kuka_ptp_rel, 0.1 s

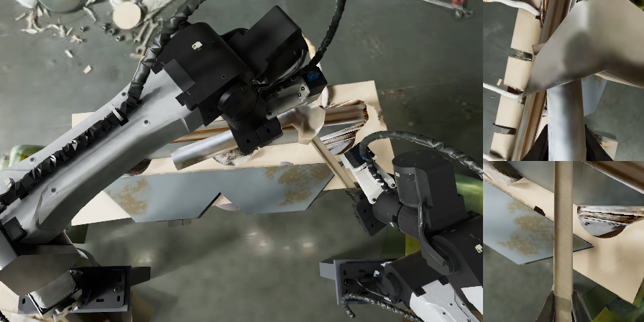R joints 21 38 29 -50 -6 -12, 168 -230 103, 43 27 -86, 56 -83 2, 17. L joints -52 115 117 -75 8 15, 256 -54 201, 6 -30 -95, -93 -37 5, 30. Camera 64 -11 725, 26 -2 -97, -3 -100 1

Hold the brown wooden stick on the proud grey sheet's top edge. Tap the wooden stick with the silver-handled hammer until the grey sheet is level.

R: PTP_REL {A1 -0.01, A2 -0.13, A3 -1.11, A4 1.04, A5 -0.04, A6 -0.03}
R: GRIP(0.0)
L: PTP_REL {A1 0.12, A2 0.86, A3 1.05, A4 -0.24, A5 -0.07, A6 0.12}
L: GRIP(0.0)
